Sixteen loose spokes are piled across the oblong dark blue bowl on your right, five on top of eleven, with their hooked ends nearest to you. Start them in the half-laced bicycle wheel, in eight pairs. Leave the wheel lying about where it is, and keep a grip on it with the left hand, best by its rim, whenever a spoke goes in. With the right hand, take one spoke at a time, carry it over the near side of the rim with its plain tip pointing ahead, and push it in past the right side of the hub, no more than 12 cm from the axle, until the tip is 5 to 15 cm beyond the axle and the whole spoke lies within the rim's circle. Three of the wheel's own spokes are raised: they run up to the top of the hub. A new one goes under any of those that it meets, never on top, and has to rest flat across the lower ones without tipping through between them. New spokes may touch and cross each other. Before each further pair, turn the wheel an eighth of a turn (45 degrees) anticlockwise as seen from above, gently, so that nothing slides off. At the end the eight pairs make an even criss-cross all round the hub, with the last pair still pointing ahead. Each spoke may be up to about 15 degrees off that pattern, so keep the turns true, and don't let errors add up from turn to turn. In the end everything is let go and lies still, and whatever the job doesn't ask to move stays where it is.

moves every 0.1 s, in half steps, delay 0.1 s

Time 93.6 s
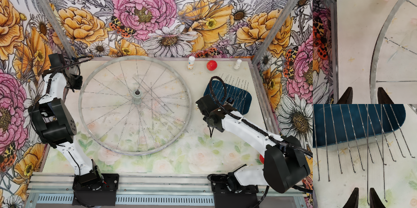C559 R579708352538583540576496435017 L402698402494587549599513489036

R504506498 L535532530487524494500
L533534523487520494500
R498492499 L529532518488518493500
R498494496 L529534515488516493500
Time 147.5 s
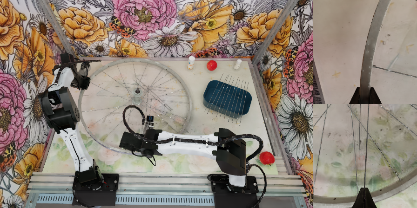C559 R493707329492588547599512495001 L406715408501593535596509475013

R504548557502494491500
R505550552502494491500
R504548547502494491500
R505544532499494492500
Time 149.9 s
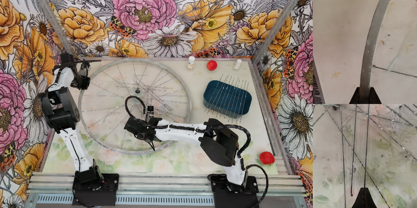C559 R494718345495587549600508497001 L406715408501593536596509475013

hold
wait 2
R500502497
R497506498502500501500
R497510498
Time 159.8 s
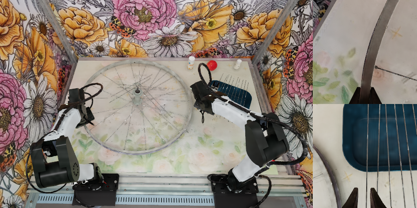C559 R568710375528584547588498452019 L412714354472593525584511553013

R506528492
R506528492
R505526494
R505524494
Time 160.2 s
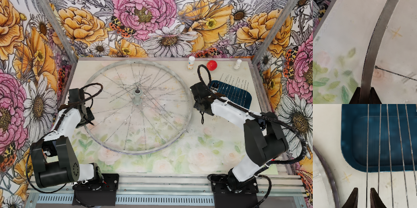C559 R568712375528584547588498452019 L412714354472593525584511553013

R505520494
R506518492
R506516492
R506516492
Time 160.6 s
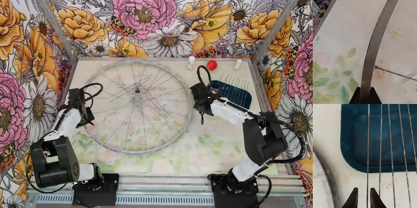C559 R568713375528583548588498452019 L412714354472593525584511553013

R506514492498502499495
R506514492498502499495
R505512494498502499493
R504508495500502500494
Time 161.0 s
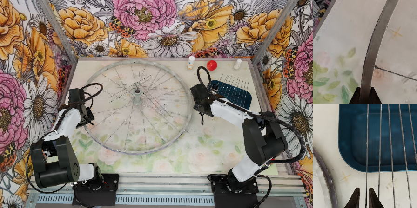C559 R569714375528584547588498452013 L412714353472593525584510553013

R503502500501502498495
R502500501501500498495
R502498501501500498495
hold
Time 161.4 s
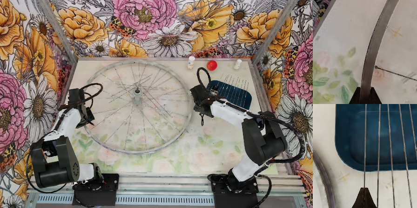C559 R569715374528584547588498452001 L412714353472593525584510554013

hold
hold
R500486500500500500506
R500476500
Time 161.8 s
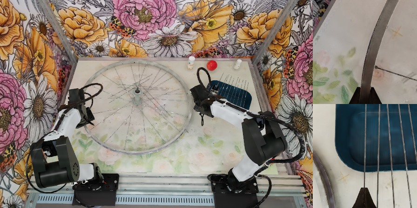C559 R569715374528583547587498452001 L412714353472593525584510554013

R491456485
R483436474
R469416455
R459406442
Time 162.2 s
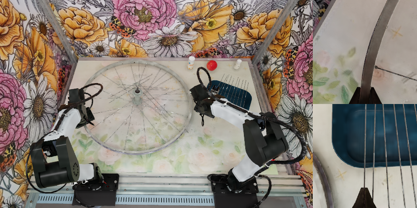C559 R569713372530584545587495451001 L412714353472593525584510554013

R472426455
R489452471
R504474485
R505480494
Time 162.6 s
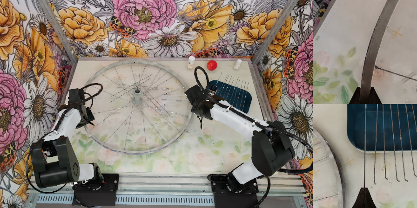C559 R564705366528584547588497453001 L412714353472593525584510554013

R501478498
R499476502
R498478503
R498480503
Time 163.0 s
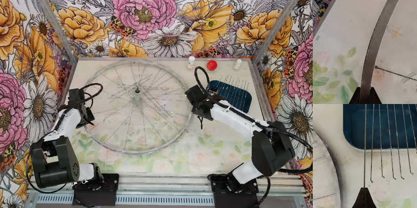C559 R564704365529584546587496452001 L412714353472593525584510554013

R499488502
R500496500
hold
hold
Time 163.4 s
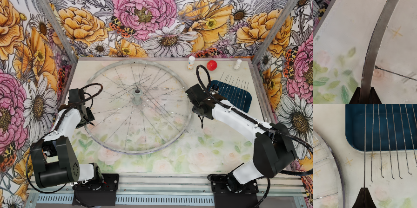C559 R564702365529583547587498451001 L412714353472593525584510554013

hold
R482502481499494502500
R467504461498488503500
R452506442493484505500
R445512424491480505500
R447522418486482504500
R465528432486488502500
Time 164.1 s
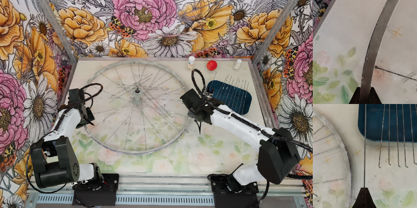C559 R556699359522583551592500460001 L412714353472593525584510554013

R464526433485488503500
R459526429486486504500
R447524418485482506500
R459522432485486506500
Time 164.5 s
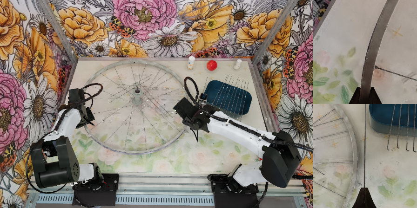C559 R548700350516585550595501468001 L412714353472593525584510554013

R462526435483488505500
R456530433485486503500
R445530424485482503500
R455528434485486503500
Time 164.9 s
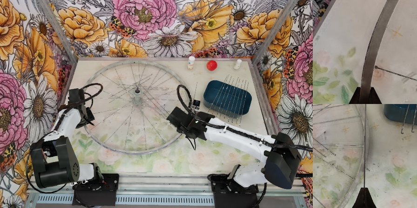C559 R539700342509586550597504476001 L412714353472593525584510554013

R459526439485488503500
R453524440485488503500
R439522432485486503500
R446520442486488502500
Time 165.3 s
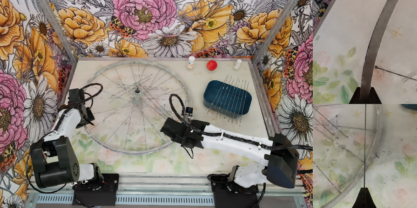C559 R531701333502588548599506485001 L412714353472593525584510554013

R448514446487492500500
R449510445487494497500
R439506439487492497500
R451508446488494496500
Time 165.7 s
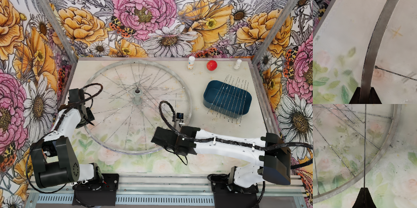C559 R521700326497589546599508491001 L412714353472593525584510553013

R455520447489498494500
R454532446491502493500
R441538439491502493500
R456536450493502492500
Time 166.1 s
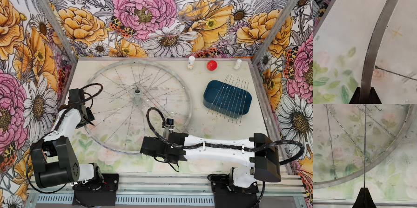C559 R511700318494590544599509494001 L412714353472593525584510553013

R457534454495504493500
R456536455495504493500
R444538451496504492500
R453536466497504490500
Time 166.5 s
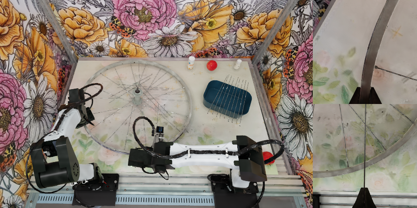C559 R501702311493590543599510494001 L412714353472593525584510553013

R468530482497504490500
R493522522499504489500
R509518550499502489500
R518524575500502487500
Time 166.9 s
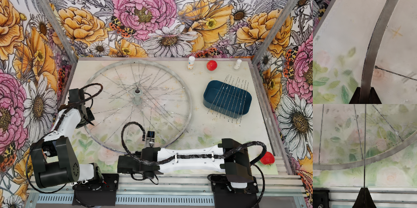C559 R494703308493590542599511493001 L412714353472593525584510553013

R518528590501500488500
R514530590501496488500
R509532560500492490500
R507540559501490488500
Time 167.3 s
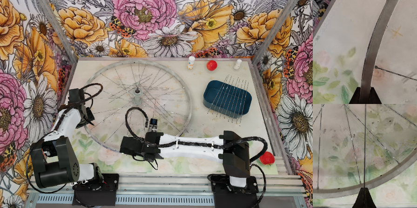C559 R496703323495590544599511488001 L412714353472593525584510553013

R506550563501490488500
R509558573503492487500
R512560568503494487500
R511560557503494487500
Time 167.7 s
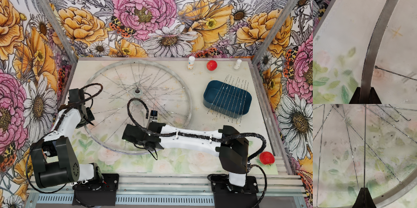C559 R496705333495589546599511489001 L412714353472593525584510553013

R507556543501492488500
R507554536500494490500
R510552533500494490500
R512550527499496489500
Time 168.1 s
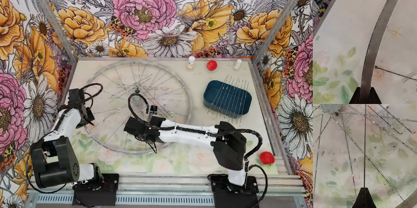C559 R496707340495588548599511490001 L412714353472593525584510553013

R511548519499496489500
R512550514497496488500
R510552513496496489500
R510554513496496489500
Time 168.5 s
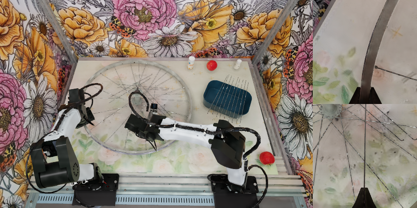C559 R496709344495587549599511490001 L412714353472593525584510553013

R510556513496496489500
R511554506494496488500
R513552500494494488500
R514550496491494488500
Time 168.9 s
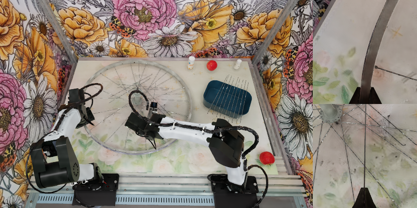C559 R496710346496586551599511490001 L412714353472593525584510553013

R512550494491494488500
R512548494490496490500
R512548494490496490500
R512546491490496490500
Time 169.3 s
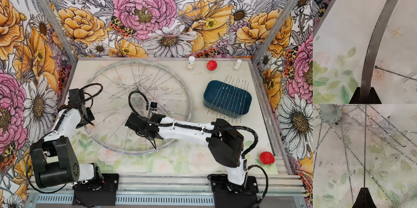C559 R496711347496586551599510491001 L412714353472593525584510553013

R509536489491496493500
R503520490492498497500
R499506492
R497500495
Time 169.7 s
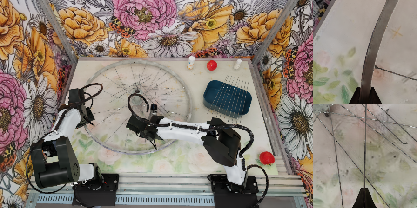C559 R498716346500587549600505492001 L412714353472593525584510553013

R497498498
R497496498
R496496499
R496496499
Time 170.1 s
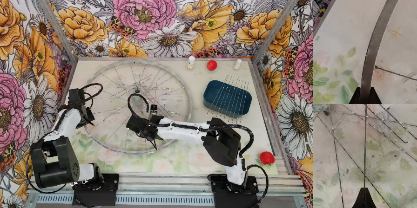C559 R498716346499588548600505492001 L412714353472593525584510553013

R497496500
R497496500
R497496500
R497496500
R497496500
R497496500
R497496500
R497496500
R497496500
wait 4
R501494496
R501490486
R500482467497500500500
R500474452
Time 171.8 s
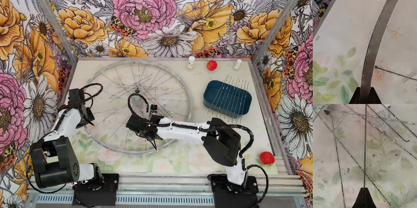C559 R498716345499588547599506492001 L412714353472593525584510553013

R498466438493498502500
R499456433492500504500
R501450434492500507500
R500450442495502506500
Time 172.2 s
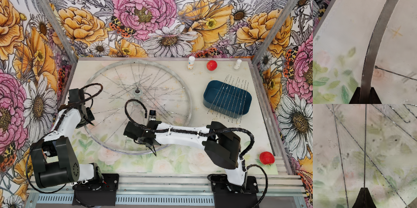C559 R497715336500591542600504493001 L412714353472593525584510553013

R503456457498504506500
R504460465499504504500
R505464474499504504500
R504464475499504504500
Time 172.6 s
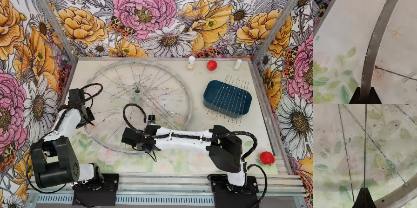C559 R496713328499592539600504493001 L412714353472593525584510553013

R503464477499502507500
R503466480499502507500
R502466481497502508500
R504468482493502505500
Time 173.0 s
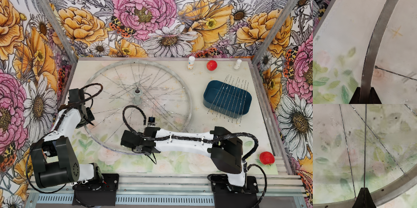C559 R496712325499593536600504493001 L412714353472593525584510553013

R503470487495502506500
R503472490492500507500
R505476494488500506500
R505474497488500506500
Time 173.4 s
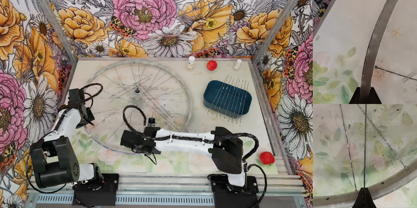C559 R496712322498595530600504493001 L412714353472593525584510553013

R503474500491500505500
R506476505495500503500
R508478506
R508478506
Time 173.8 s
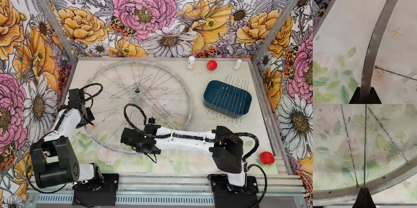C559 R495711320497597523600505492001 L412714353472593525584510553013

R507478508
R507478511
R504480511
R503482510505500504500
